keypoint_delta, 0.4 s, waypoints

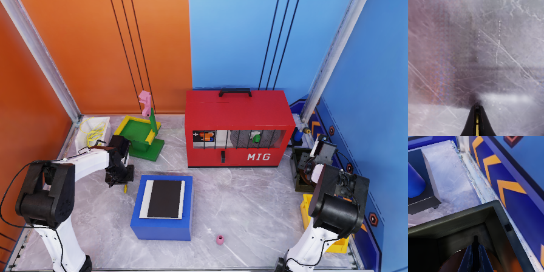R 443 806 560, 30 67 68, 92 0 -40, 9. L -313 857 489, -1 98 17, 100 0 7, 5. Camera 873, 0 76 65, 100 0 0

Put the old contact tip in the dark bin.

R501503499509493503492493510 L500500500494500500504499501
